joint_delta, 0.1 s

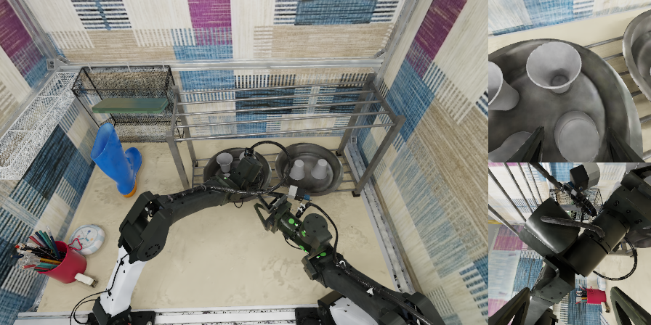R joints 26 57 15 46 -19 89, 275 -107 232, 70 71 5, 5 1 -100, 86. L joints -47 129 102 -16 -24 -21, 458 -83 104, 74 -20 -64, -26 -97 1, 62. Camera -111 -64 885, 63 0 -78, -2 -100 -1

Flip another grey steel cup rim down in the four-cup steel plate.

R500500500500500500501 L499471526457499499499
